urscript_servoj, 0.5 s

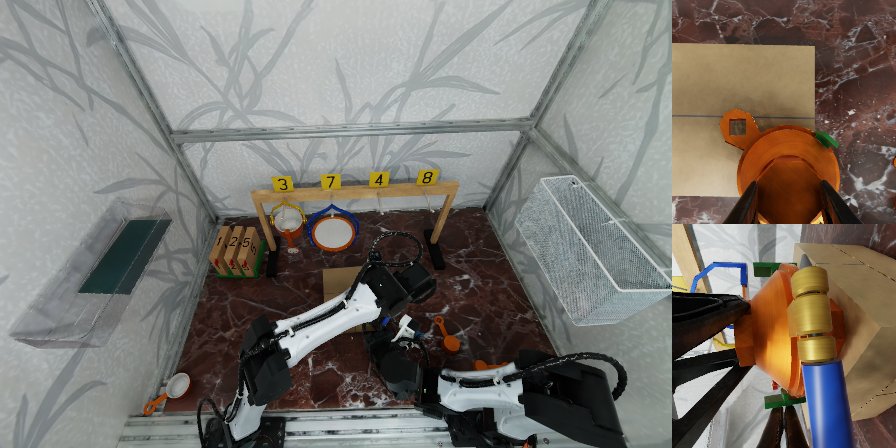R joints 72 86 25 46 49 101, 230 -11 142, 91 37 -18, -17 -7 -98, 0. L joints -60 116 111 -71 -27 -63, 280 -41 171, 49 4 -87, 10 -100 1, 42. Camera -54 50 869, 65 1 -76, -2 -100 -3
servoj([1.2580, 1.5036, 0.4347, 0.8070, 0.8471, 1.7693]) # right
rq_move(255) # right
servoj([-1.0537, 2.0251, 1.9325, -1.2413, -0.4715, -1.1010]) # left
rq_move(138) # left

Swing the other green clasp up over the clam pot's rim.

servoj([1.2656, 1.4963, 0.4399, 0.8042, 0.8692, 1.7711]) # right
servoj([-1.0516, 2.0221, 1.9236, -1.2342, -0.4597, -1.0900]) # left
rq_move(255) # left
